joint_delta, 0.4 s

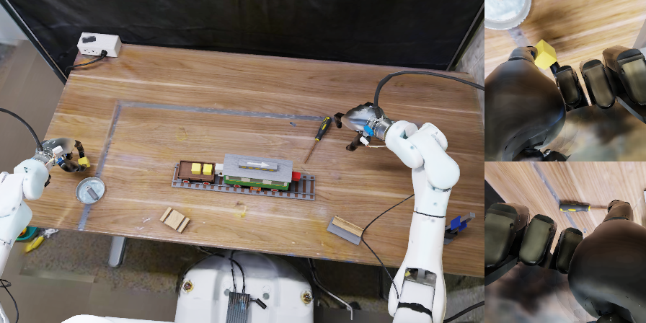R joints -36 -26 8 -99 -55 39 62, 597 -246 179, 3 20 -98, -94 -34 -9, 58, tips 30 -124 247, 32 -196 248, 32 -137 144, 51 -142 133, 63 -144 118. L joints 73 66 -5 -88 21 0 -24, 508 542 54, 4 -14 -99, 87 50 -4, 22, tips -40 149 233, -41 181 234, -17 148 143, 1 156 132, 19 161 122. Camera 32 1 1135, 43 4 -90, 9 -100 0

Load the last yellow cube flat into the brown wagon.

R500500500500500500500502t500499500i500500500 L528511494355508537468491i500501500
